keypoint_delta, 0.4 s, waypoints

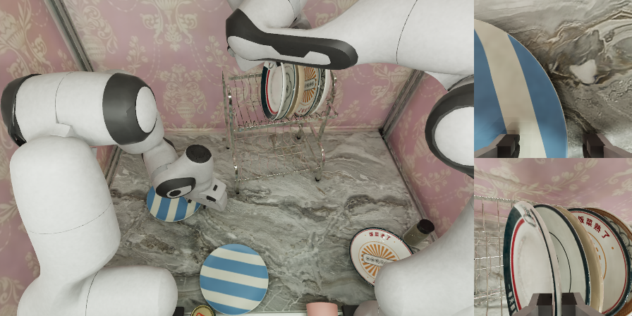R 114 412 687, 45 87 21, 88 -47 8, 6. L -145 856 511, -13 99 4, 93 13 -34, 50. Camera 871, -1 77 64, 100 1 0

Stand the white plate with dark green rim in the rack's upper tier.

R497499502503499497492506496 L501502501504501499496499501
